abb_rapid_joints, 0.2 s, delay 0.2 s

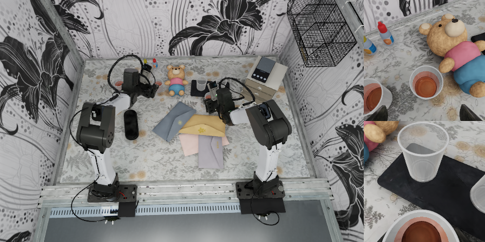R joints 21 114 50 27 0 0, 452 -134 35, 75 29 -59, 37 -93 0, 58. L joints -11 112 68 7 17 9, 503 160 105, 70 -41 -59, -50 -87 1, 75. Camera -166 21 995, 46 -1 -89, -3 -100 0
T_ROB_R: MoveAbsJ [20.7,113.6,50.3,26.9,-0.5,0.0], vmax, fine, tool0;
T_ROB_R: g_MoveTo 57.6;
T_ROB_L: MoveAbsJ [-11.0,112.3,67.7,6.9,16.5,9.1], vmax, fine, tool0;
T_ROB_L: g_MoveTo 75.4;

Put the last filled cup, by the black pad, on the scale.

T_ROB_R: MoveAbsJ [20.7,113.9,50.4,27.1,-0.5,0.0], vmax, fine, tool0;
T_ROB_R: g_MoveTo 48.2;
T_ROB_L: MoveAbsJ [-10.7,110.4,66.1,6.3,16.9,9.5], vmax, fine, tool0;
T_ROB_L: g_MoveTo 75.8;
